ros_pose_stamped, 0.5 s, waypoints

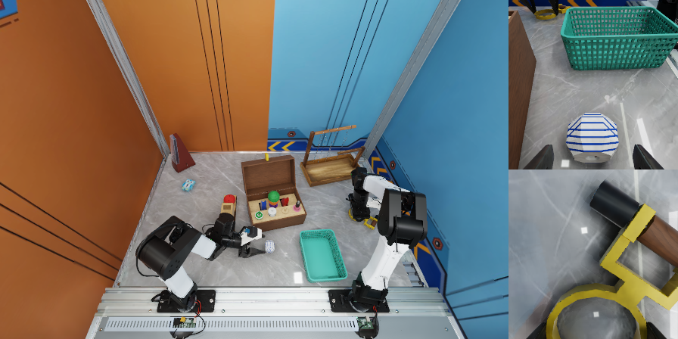R 343 -408 19, -3 -26 -97, -99 10 0, 71. L 188 33 51, 0 -94 -34, -100 0 0, 60. Camera -127 59 879, 65 1 -76, 0 -100 -1
right_pose: {position: {x: 0.3431, y: -0.4080, z: 0.0189}, orientation: {x: 0.664, y: -0.737, z: 0.086, w: 0.096}}
right_gripper: {position: 0.0706}
left_pose: {position: {x: 0.1881, y: 0.0325, z: 0.0509}, orientation: {x: 0.577, y: -0.580, z: 0.408, w: 0.406}}
left_gripper: {position: 0.0605}

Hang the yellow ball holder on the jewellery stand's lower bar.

right_pose: {position: {x: 0.3431, y: -0.4080, z: 0.0549}, orientation: {x: 0.668, y: -0.734, z: 0.085, w: 0.095}}
right_gripper: {position: 0.0299}
left_pose: {position: {x: 0.1880, y: 0.0329, z: 0.0510}, orientation: {x: 0.579, y: -0.579, z: 0.406, w: 0.406}}
left_gripper: {position: 0.0607}
